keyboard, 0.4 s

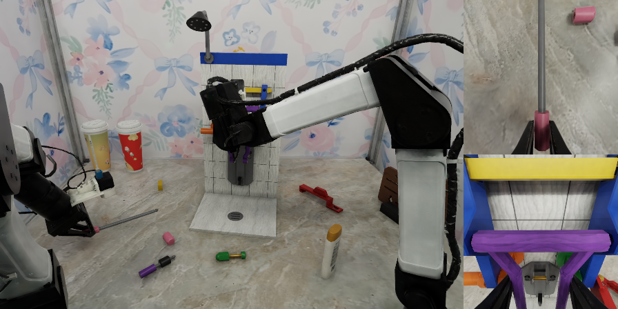R 21 234 714, 15 22 97, 99 -1 -15, 58. L -318 411 525, 33 87 36, 58 11 -81, 14. Camera 484, 0 40 92, 100 -1 0

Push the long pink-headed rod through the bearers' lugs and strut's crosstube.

R> x11 L> d19 r52 w54 i11 e10 j3 x14
